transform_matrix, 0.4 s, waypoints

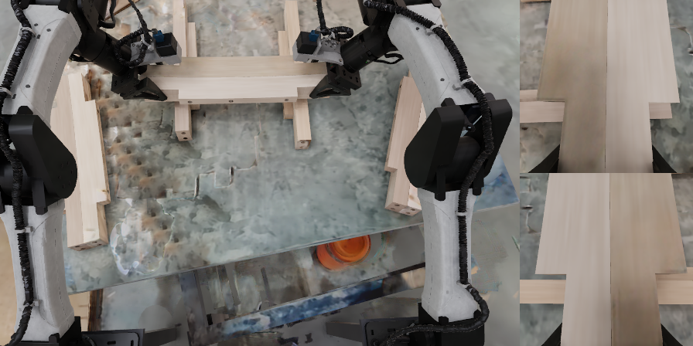R 499 -140 90, 0 61 -79, 100 2 2, 56. L 496 170 98, 2 -59 -81, -100 -1 -2, 56. Camera 56 6 723, 36 -4 -93, -4 -100 3
right matrix: -0.023 1.000 0.004 0.499 0.793 0.015 0.609 -0.140 0.608 0.017 -0.794 0.090; gripper: 0.056
left matrix: -0.006 -1.000 0.019 0.496 -0.810 -0.007 -0.586 0.170 0.586 -0.019 -0.810 0.098; gripper: 0.056

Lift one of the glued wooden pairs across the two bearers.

right matrix: 0.009 1.000 -0.008 0.501 0.803 -0.002 0.596 -0.144 0.596 -0.012 -0.803 0.058; gripper: 0.044
left matrix: 0.002 -1.000 -0.012 0.500 -0.794 0.006 -0.607 0.164 0.607 0.010 -0.794 0.064; gripper: 0.044
